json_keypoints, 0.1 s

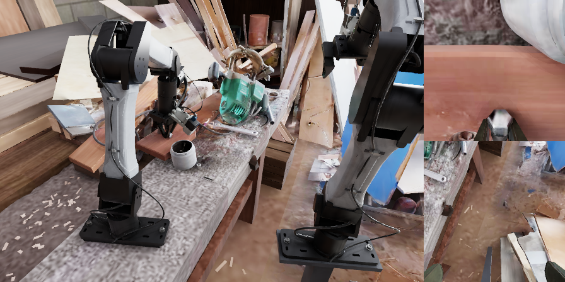R 270 -269 316, 48 0 -88, 1 -100 1, 92. L 352 212 64, 1 9 -100, -91 41 3, 19. Camera -402 -12 545, 83 8 -55, 10 -99 0
{"right": {"points": [213.1, -269.0, 421.4, 269.4, -213.2, 315.2, 271.0, -325.4, 316.4]}, "left": {"points": [351.8, 201.1, 183.1, 334.9, 220.1, 64.2, 370.0, 204.1, 63.0]}}

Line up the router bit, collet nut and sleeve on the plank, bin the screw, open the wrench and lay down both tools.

{"right": {"points": [213.1, -269.0, 421.5, 269.5, -213.2, 315.5, 271.1, -325.3, 316.6]}, "left": {"points": [350.9, 200.0, 185.3, 338.0, 215.3, 65.8, 367.4, 201.9, 65.3]}}
